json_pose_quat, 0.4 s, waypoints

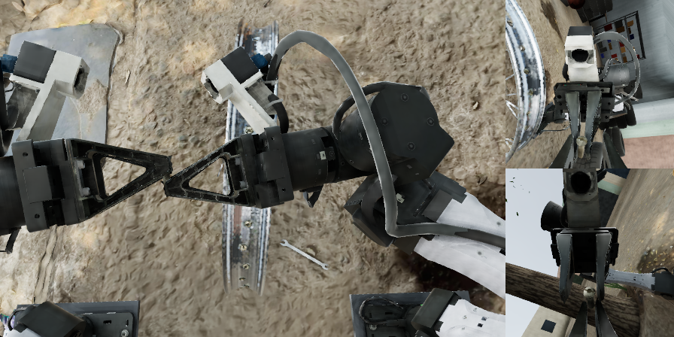R 154 60 560, -23 97 13, 29 19 -94, 7. L 166 79 576, 22 -97 -14, -30 -20 93, 25. Camera 60 -1 870, 33 -2 -94, -3 -100 1
{"right": {"position": [0.154, 0.060, 0.560], "rotation": [0.750, -0.635, -0.181, -0.037], "gripper": 0.007}, "left": {"position": [0.166, 0.079, 0.576], "rotation": [0.631, 0.753, -0.045, 0.181], "gripper": 0.025}}

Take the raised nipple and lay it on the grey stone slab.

{"right": {"gripper": 0.000}, "left": {"position": [0.172, 0.078, 0.572], "rotation": [0.627, 0.757, -0.036, 0.182], "gripper": 0.026}}
